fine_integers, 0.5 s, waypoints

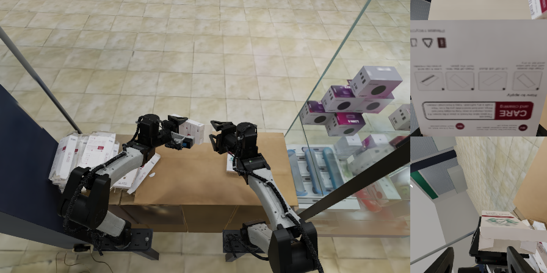R 349 -88 245, 74 59 -33, -44 5 -90, 56. L 396 22 180, 62 -69 -38, -50 3 -87, 81. Camera -129 -47 943, 54 -1 -84, 1 -100 2
34940,-8812,24500,-15820,11018,-3942,5647,39623,2224,17958,-12686,20969,-16176,8110

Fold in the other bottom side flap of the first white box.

35058,-9544,21584,-16392,11155,-3596,5710,40295,2891,18245,-12855,20477,-16017,7878
